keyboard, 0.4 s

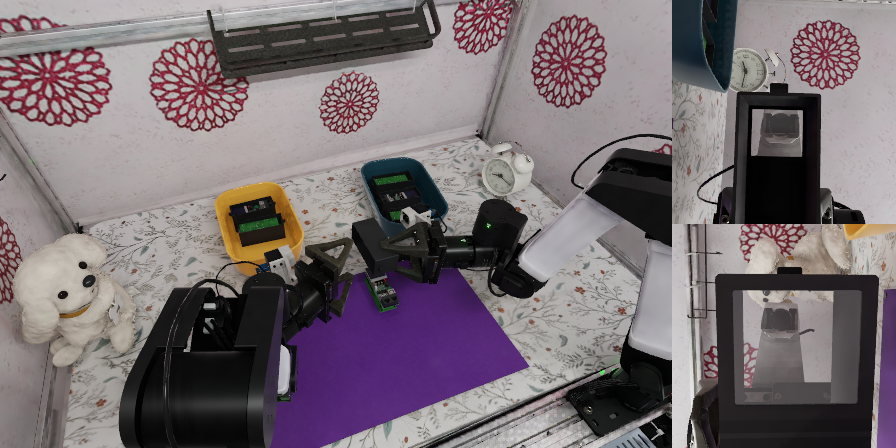R 88 510 453, -100 1 -4, 1 100 -1, 41. L 16 505 430, 65 1 76, 0 -100 2, 84. Camera 651, 0 69 72, 100 0 0

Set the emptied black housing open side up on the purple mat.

R> x41 L> d9 f11 w20 k2 q1 x1
